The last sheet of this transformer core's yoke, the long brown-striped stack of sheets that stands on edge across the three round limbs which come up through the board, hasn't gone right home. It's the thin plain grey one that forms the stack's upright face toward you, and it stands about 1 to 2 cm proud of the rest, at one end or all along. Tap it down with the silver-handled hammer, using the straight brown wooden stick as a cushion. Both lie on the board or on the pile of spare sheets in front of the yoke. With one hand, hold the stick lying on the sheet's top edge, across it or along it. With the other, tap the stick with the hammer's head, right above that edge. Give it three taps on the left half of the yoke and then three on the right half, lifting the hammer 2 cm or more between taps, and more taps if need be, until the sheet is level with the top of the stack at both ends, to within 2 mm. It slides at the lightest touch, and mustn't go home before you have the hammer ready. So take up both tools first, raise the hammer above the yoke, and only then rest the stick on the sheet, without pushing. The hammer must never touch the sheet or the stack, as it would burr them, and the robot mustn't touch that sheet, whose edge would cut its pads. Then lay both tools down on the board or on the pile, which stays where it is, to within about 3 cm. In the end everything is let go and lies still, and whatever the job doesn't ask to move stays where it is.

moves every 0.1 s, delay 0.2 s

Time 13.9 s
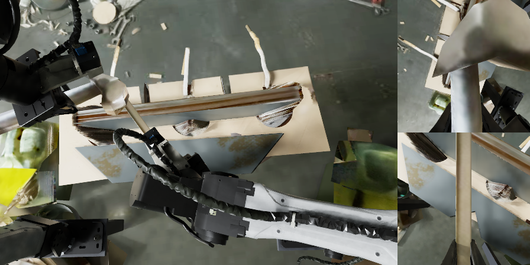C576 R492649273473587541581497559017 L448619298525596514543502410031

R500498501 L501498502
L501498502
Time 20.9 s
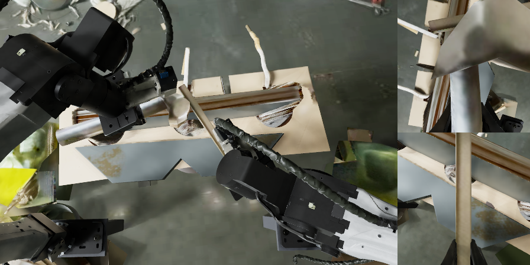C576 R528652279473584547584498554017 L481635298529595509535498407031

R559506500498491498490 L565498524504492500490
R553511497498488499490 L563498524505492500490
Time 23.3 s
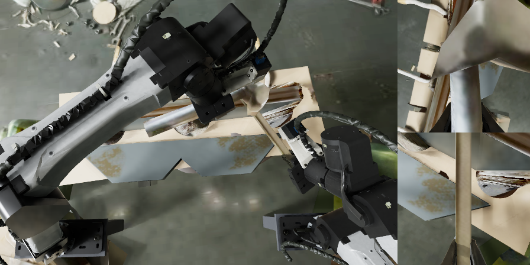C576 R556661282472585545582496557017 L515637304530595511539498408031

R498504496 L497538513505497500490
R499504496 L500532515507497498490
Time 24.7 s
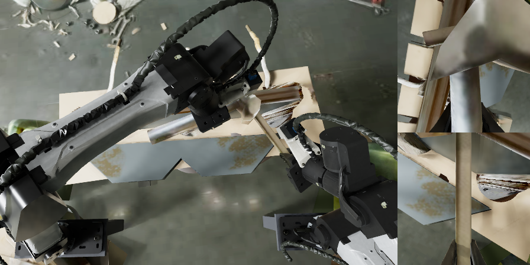C576 R556662283471584547582496558017 L514652303528596509540497408031

R498501495498498501490 L500466514505497500490
R498501495 L499453514505497500490
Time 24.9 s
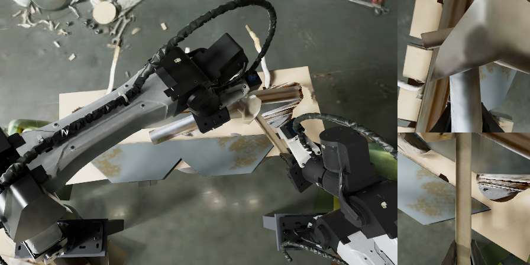C576 R556662283471584547582496558017 L514652304529595510539497408031

R499501495 L499472513505497500490
R498501495498498501490 L495499509503497502490
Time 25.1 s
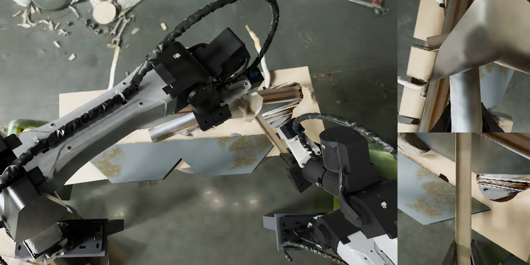C576 R556662283471584547582496558017 L516643306532594512539499408031

R498501495498498501490 L491527506501497504490
R498501495498498501490 L490537505501497505490
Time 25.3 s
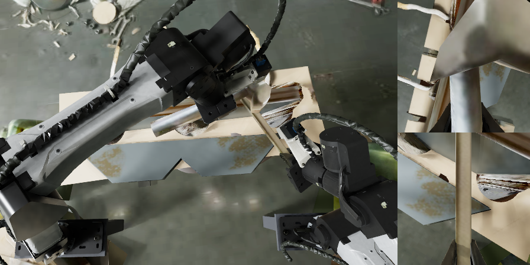C576 R556662283471584547582496558017 L517641306533593514539499408031

R498501495498498501490 L494536508503497502490
R498501495498498501490 L499529513505497499490
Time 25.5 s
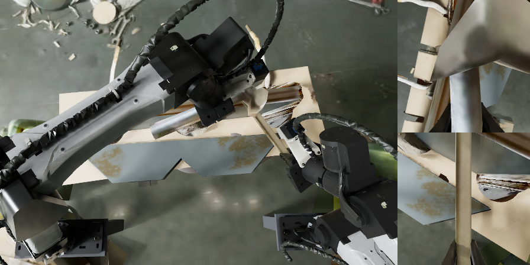C576 R556662283471584547582496558017 L514649304528595510540498408031

R498501495498498501490 L503499516507497497490
R498501495498498501490 L502480516506497498490
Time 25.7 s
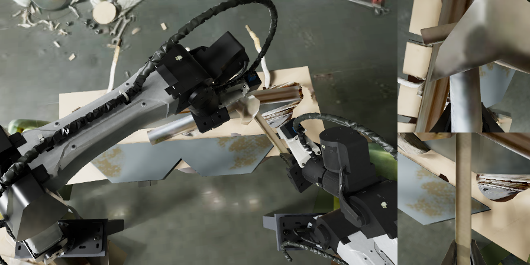C576 R556662283471584547582496558017 L514653303528596509539497408031

R498494495 L500471514505497500490
R499487497 L499464513505497500490
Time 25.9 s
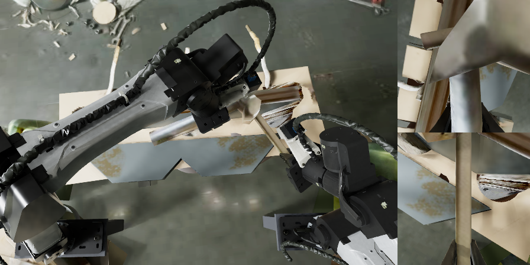C576 R556662282470584546581497558017 L514653304529595510539498408031

R503468499498501500490 L484461503505500500490
R505451504500503500490 L467464491504502501490
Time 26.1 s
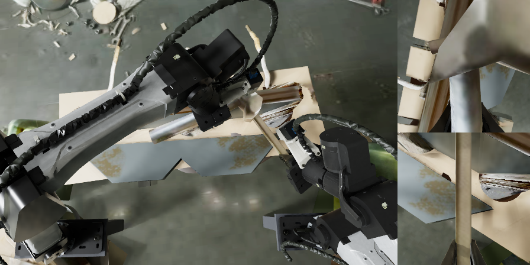C576 R556661281470585543580499559017 L516646305531594512539499408031

R521448517500513500490 L442472474502506502490
R537457525500522499490 L426472462503509501490
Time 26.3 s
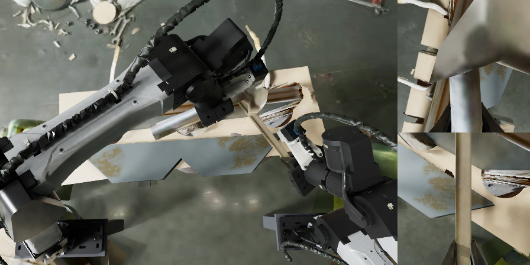C576 R557653281470585543582499558017 L512644304531595512539499408031

R551480528496528497490 L421480456504512498490
R553493528496528497490 L425490456505514497490
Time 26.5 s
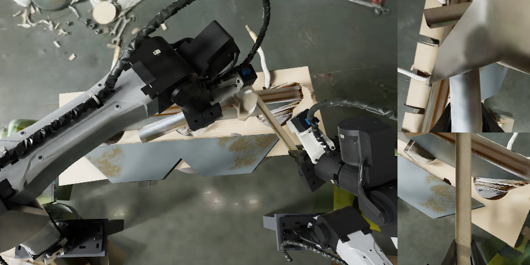C576 R561647284475585546587500549017 L503642299529595510537499407031

R549512528497525497490 L440518463504514497490
R546524530500524497490 L453541471503513497490
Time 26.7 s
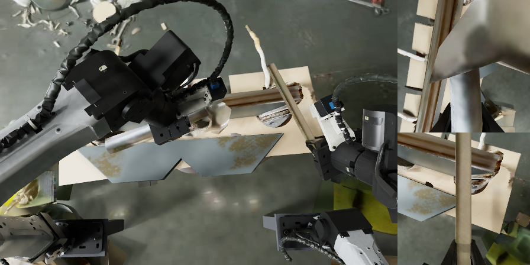C576 R570648287484588544594501533017 L489638291531594510532500405031

R533542528504517497490 L474564485503510497490
R523557524505511496490 L489575496503508497490
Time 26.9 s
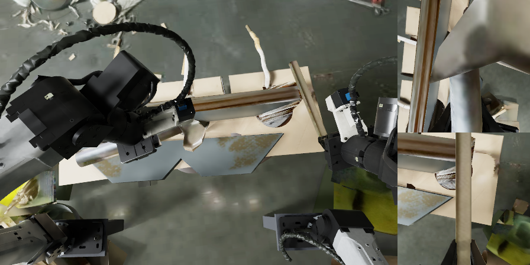C576 R577651290489591541598502521017 L478643284532594509527500404031

R514554520507507496490 L503571507505506495490
R512544523510505496490 L511564513506504493490
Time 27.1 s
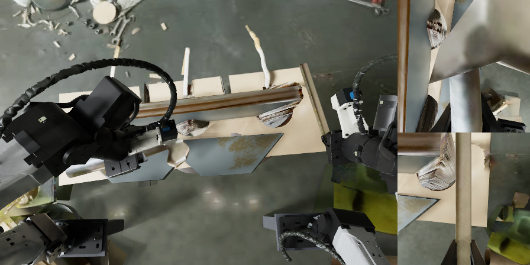C576 R580663290491593536599503516017 L473657280529596505524498403031

R512524528513505495490 L515548517506503493490
R511514528513505495490 L514536516506502494490
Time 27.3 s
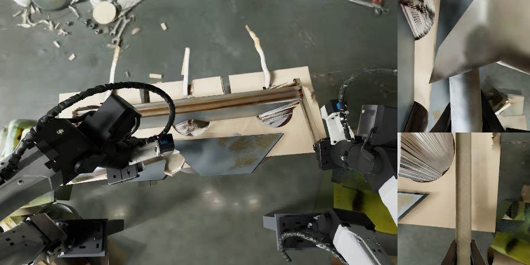C576 R580674288491594534599504515017 L472668279530595505522498403031

R510507524512504496490 L511524513505501495490
R509507519509504496490 L508519510504501495490
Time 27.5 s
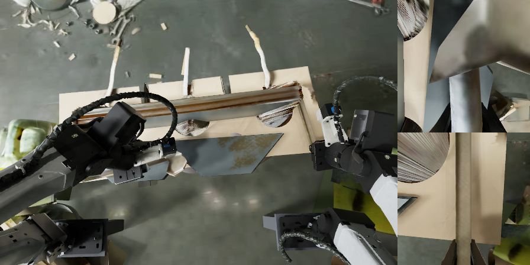C576 R581678291492592537599502514017 L473675281531595506522499402031

R508503515507504497490 L505515505501501497490
R507500512505504497490 L502512502
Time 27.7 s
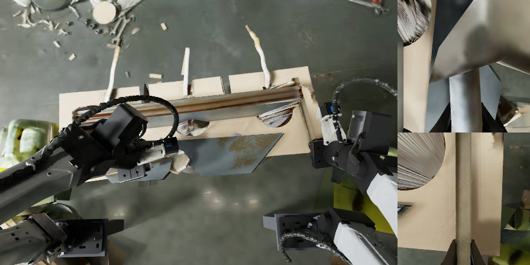C576 R581679292493591540599501514017 L475676283534594510522502402031

R507499509504504497490 L501511501
R507498508504504497490 L501511501
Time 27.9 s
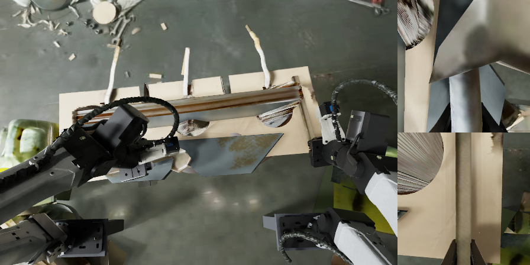C576 R581680293493591541599501514017 L475677283534594510522502402031

R507498508504504497490 L501510501
R507498508504503497490 L501510501
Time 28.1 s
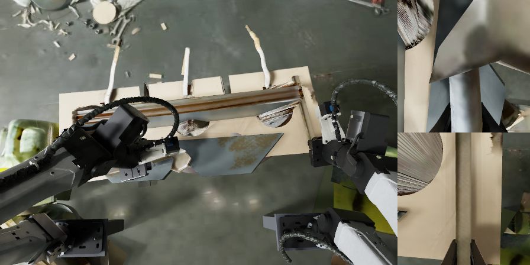C576 R581680293493591541599501514017 L475677283534594510522502402031

R507498508504503497490 L501510501
R507498508504503497490 L501510501
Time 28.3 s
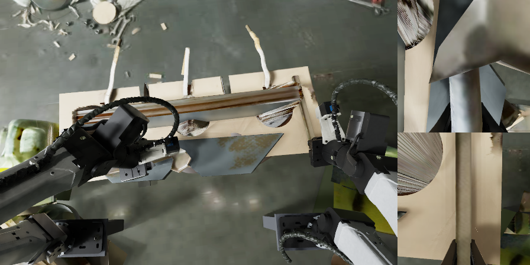C576 R581680293493591542599501514017 L475677283534594510522502402031

R507498508504503497490 L501510501
R507498508504503497490 L501510501
R507498507504504497490 L501509501
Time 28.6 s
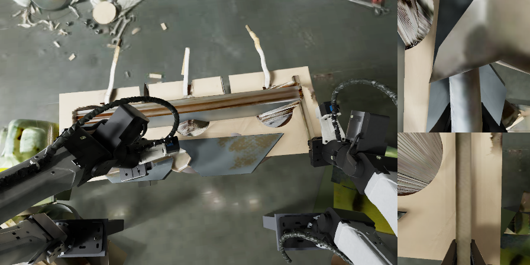C576 R581680293493591542599501514017 L475677283534593509522501402031

R506498506503503498490 L501509501
R505498506503503498490 L501509501
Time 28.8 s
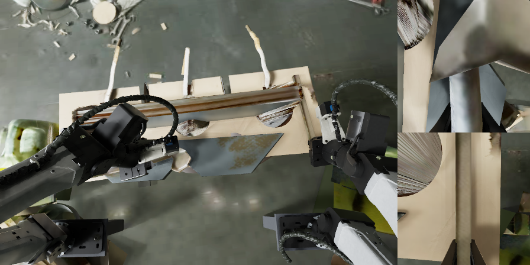C576 R581680294494590543599500514017 L475677283535593508522501402031

R505498506502503498490 L501509501
R505498506502503498490 L501509501
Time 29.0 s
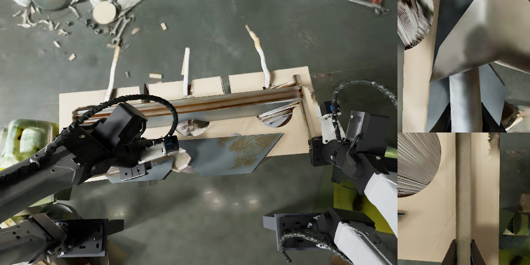C576 R582680294494590543599500513017 L475677283535593508522500402031

R505498505502503498490 L501509501
R505498505502503498490 L501509500
R505498505502503498490 L501509501
R505498505502503498490 L501509501
R505498505502503498490 L501508501
R504498505502502499490 L501508501
R502498504 L501509501
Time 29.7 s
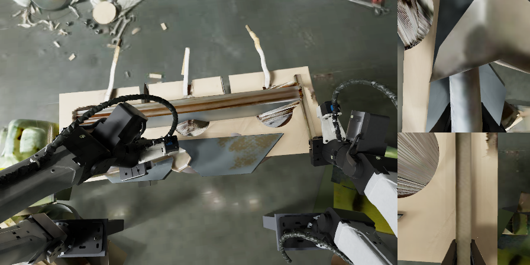C576 R582680294496590543599499512017 L475677283535593508522500402031

R501499503 L501508501
R501499503 L501508501
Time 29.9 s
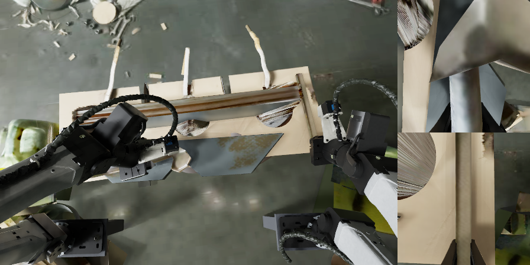C576 R582680294496590544599499512017 L475677283535593508522500402031

R501499502 L501508501
R501499502 L501508501
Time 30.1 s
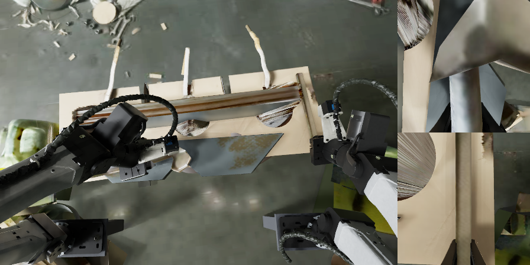C576 R582680295496590544599499511017 L475677283535593508522500402031

R501498502 L501508501
R501498502 L501508501
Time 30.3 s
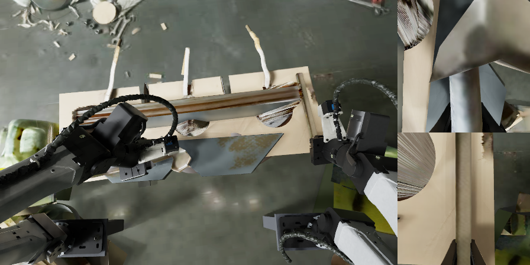C576 R583680295496590544599499511017 L475677283535593508522500402031

R501499502 L501509501
R501499502 L501509501
R501499502 L501509501
R501498501 L501508500
R501498501 L501508501
R500498501501500500532 L496508498501501501533
R500498500501500500532 L492508494501501501533
R500497500501500500525 L486507491498500506527
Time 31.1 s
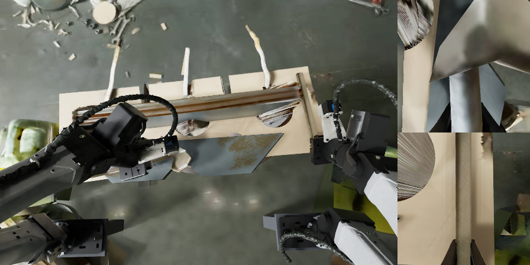C576 R583680295496590544599499511035 L477677284539592510521502402048

R500496498500500500500 L471511479491498517500
R500489496 L468507475489498519500
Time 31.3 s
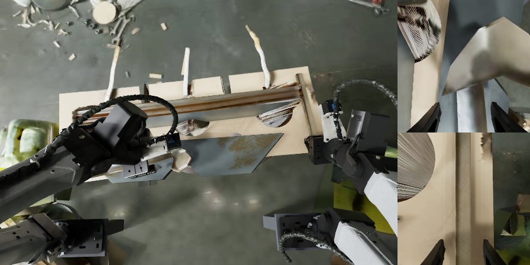C576 R583679295496589545599498511047 L479675286543589513520504402062

R500483494 L469499475489497519500
R500464491 L470481473491497517500
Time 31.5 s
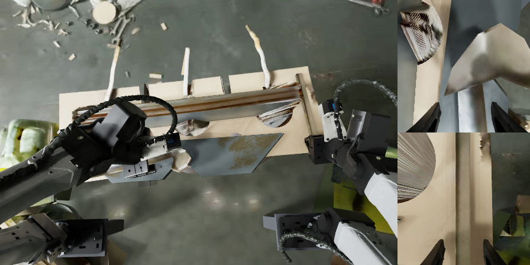C576 R583679295496589545599498511047 L479675285542590512520503402062

R501448489 L470465470491497517500
R501439484 L471455466491497517500
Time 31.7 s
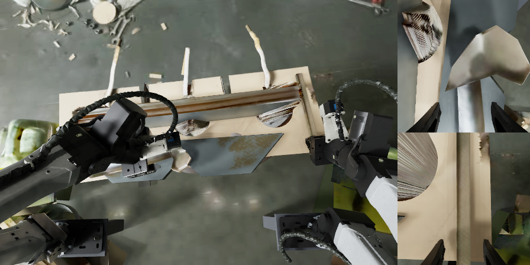C576 R583672295497588547599498511047 L479668285542590512520504402062

R500441476494500501500 L469455462490497518500
R497460471491499501500 L465474461488496520500
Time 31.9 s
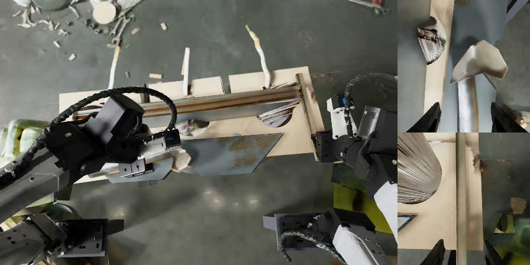C576 R584663296498586551600496509047 L480659284544589514519506402062

R496474472490498502500 L462490463487495521500
R495491476490497502500 L462508469487495522500
